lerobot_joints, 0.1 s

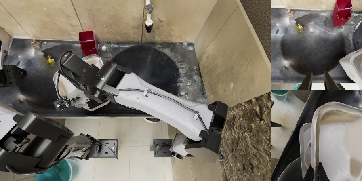R joints 63 95 95 -58 1 -59, 189 182 226, 24 46 -86, 80 42 44, 7. L joints 58 87 94 -73 33 50, 253 426 265, 63 0 -77, 0 -100 1, 21. Camera -5 14 701, 40 -2 -92, -1 -100 2
{"right_j1.pos": 63.1, "right_j2.pos": 95.5, "right_j3.pos": 95.5, "right_j4.pos": -58.5, "right_j5.pos": 0.9, "right_j6.pos": -59.0, "right_grip.pos": 7, "left_j1.pos": 57.6, "left_j2.pos": 87.5, "left_j3.pos": 94.4, "left_j4.pos": -72.5, "left_j5.pos": 33.3, "left_j6.pos": 50.3, "left_grip.pos": 23}

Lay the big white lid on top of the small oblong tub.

{"right_j1.pos": 63.3, "right_j2.pos": 94.5, "right_j3.pos": 92.7, "right_j4.pos": -55.5, "right_j5.pos": 2.1, "right_j6.pos": -59.0, "right_grip.pos": 0, "left_j1.pos": 57.6, "left_j2.pos": 87.5, "left_j3.pos": 94.4, "left_j4.pos": -72.5, "left_j5.pos": 33.3, "left_j6.pos": 50.3, "left_grip.pos": 24}
